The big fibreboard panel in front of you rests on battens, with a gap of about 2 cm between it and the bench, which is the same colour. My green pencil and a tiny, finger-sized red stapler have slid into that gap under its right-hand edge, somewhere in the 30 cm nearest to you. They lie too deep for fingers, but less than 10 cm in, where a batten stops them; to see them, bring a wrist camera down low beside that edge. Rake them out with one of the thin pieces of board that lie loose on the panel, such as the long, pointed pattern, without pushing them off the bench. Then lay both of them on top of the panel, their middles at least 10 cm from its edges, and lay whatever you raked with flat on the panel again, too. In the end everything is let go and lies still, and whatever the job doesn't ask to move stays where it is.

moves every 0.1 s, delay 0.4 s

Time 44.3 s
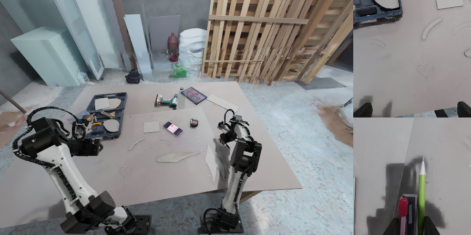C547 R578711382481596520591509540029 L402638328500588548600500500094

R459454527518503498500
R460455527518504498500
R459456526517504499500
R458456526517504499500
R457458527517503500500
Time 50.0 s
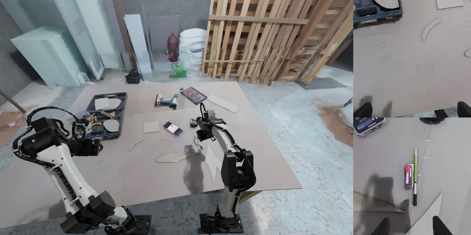C547 R541688377486593535592499539049 L402638328500588548600500500094

R499505501
R499505501
R499505501
R499505500
R500506499
R500506498
R500506498
R500504499
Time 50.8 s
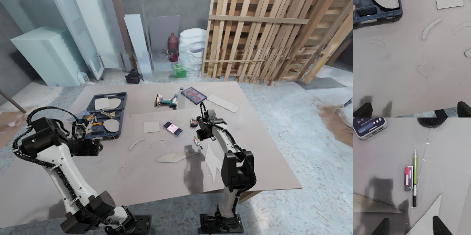C547 R540687377486592536592499539049 L402638328500588548600500500094

R500503500
R500502500
R500502500
R500502500
R500502500
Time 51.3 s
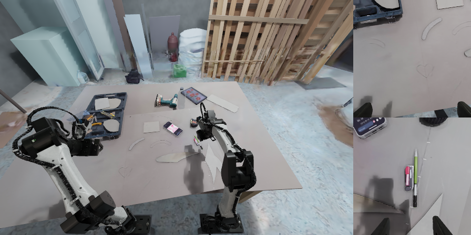C547 R540688377486592535592500539049 L402638328500588548600500500094

R500502500
hold
hold
hold
hold
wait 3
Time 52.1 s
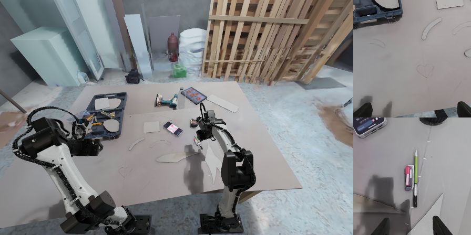C547 R540689377486593535592500539049 L402638328500588548600500500094

done
